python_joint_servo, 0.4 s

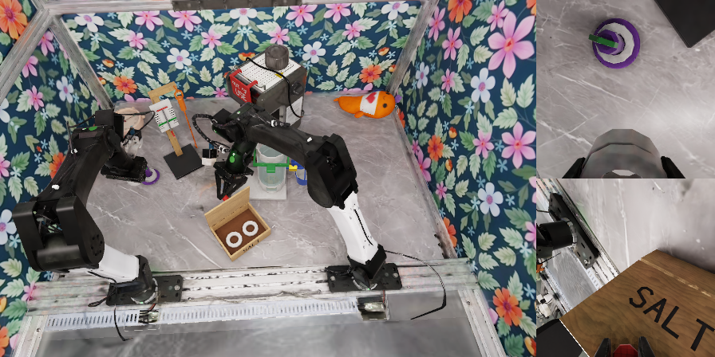R joints 46 125 116 -81 -41 3, 212 75 157, -50 44 -74, 49 -56 -67, 16. L joints 5 82 67 -60 -2 15, 297 343 140, 21 9 -97, -15 -98 -12, 49. Camera -188 -35 875, 53 -2 -85, -5 -100 -1
right.servo_j([0.806, 2.183, 2.021, -1.415, -0.717, 0.061])
right.gripper.move(0.016)
left.servo_j([0.093, 1.439, 1.173, -1.055, -0.031, 0.268])
left.gripper.move(0.049)

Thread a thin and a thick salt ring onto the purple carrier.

right.gripper.move(0.002)
left.servo_j([0.102, 1.642, 1.384, -1.019, -0.045, 0.150])
left.gripper.move(0.036)
